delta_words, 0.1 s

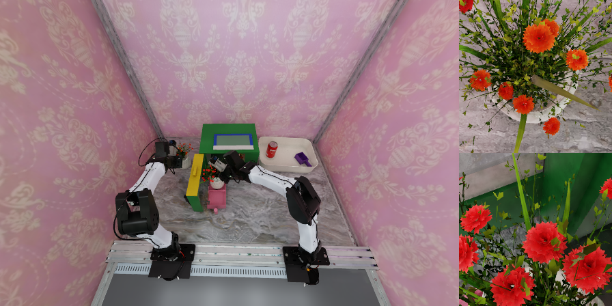R -65 751 458, -64 69 32, 43 -1 90, 18. L -303 740 539, 2 77 64, 100 0 -2, 49. Camera 889, 0 78 63, 100 0 0

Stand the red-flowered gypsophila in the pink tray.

R right 2 down 11 away 1 tipnear 1 tipright 1 close 14 L open 1
